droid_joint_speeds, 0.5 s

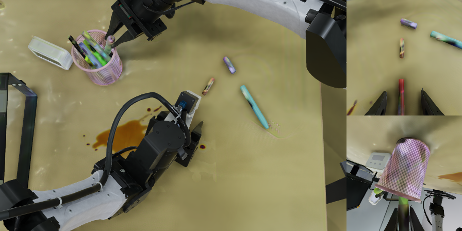R joints 38 143 129 -42 -41 111, 405 51 124, -7 78 -62, -88 -34 -33, 14. L joints -66 120 55 25 -12 -10, 235 -35 13, 50 -61 -62, -77 -64 0, 46. Camera 5 2 873, 28 -1 -96, -32 -94 -8

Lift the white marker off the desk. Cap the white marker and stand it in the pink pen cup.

[0.00, -0.02, -0.04, 0.03, 0.01, 0.02, 0.73, 0.01, -0.01, -0.03, 0.04, 0.02, 0.02, 0.68]
